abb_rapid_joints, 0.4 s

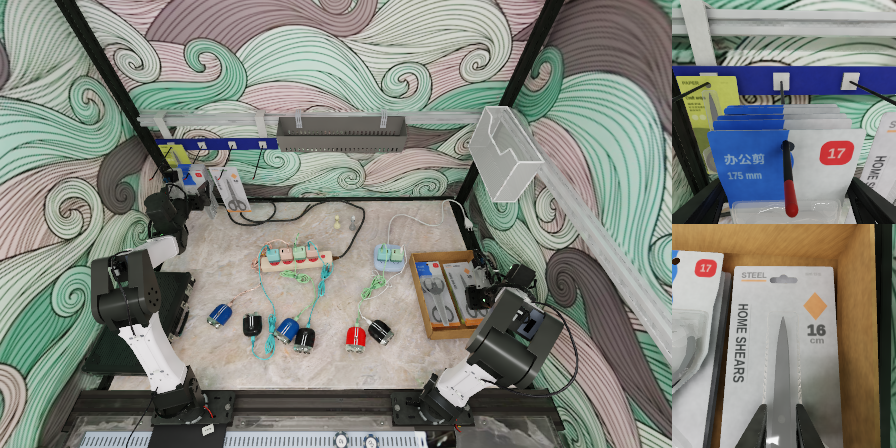R joints -42 95 49 -20 -23 -43, 305 -487 41, 55 5 -84, 11 -99 1, 20. L joints 14 115 75 40 16 0, 588 404 252, 100 -3 0, -3 -100 0, 87. Camera -108 -69 883, 64 1 -77, 0 -100 -1
T_ROB_R: MoveAbsJ [-42.2,95.2,48.7,-19.5,-23.4,-43.1], vmax, fine, tool0;
T_ROB_R: g_MoveTo 19.7;
T_ROB_L: MoveAbsJ [13.7,114.8,75.0,40.2,15.9,0.0], vmax, fine, tool0;
T_ROB_L: g_MoveTo 86.6;

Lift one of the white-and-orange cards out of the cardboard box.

T_ROB_R: MoveAbsJ [-41.5,89.6,54.7,-30.7,-23.0,-43.3], vmax, fine, tool0;
T_ROB_R: g_MoveTo 14.0;
T_ROB_L: MoveAbsJ [14.5,110.6,68.6,41.8,16.7,0.1], vmax, fine, tool0;
T_ROB_L: g_MoveTo 96.0;
